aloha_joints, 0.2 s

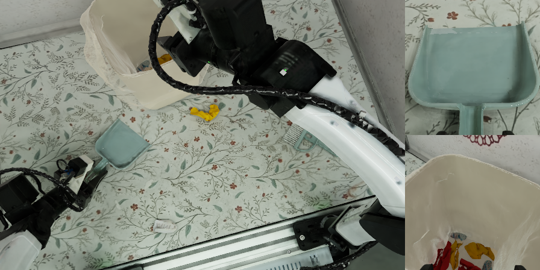R joints 30 109 109 -32 -4 -6, 469 -8 318, 72 49 -49, 60 -80 8, 53. L joints 17 89 30 -4 47 58, 301 270 41, 51 -60 -61, -79 -61 -5, 40. Camera 180 12 741, 20 -6 -98, -24 -97 1
[0.303, 1.552, 0.521, -0.077, 0.812, 1.017, 0.43, 0.523, 1.899, 1.910, -0.564, -0.065, -0.106, 0.57]

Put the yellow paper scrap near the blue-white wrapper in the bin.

[0.297, 1.524, 0.519, -0.172, 0.810, 1.022, 0.43, 0.487, 1.605, 1.648, -0.657, -0.146, -0.348, 0.58]
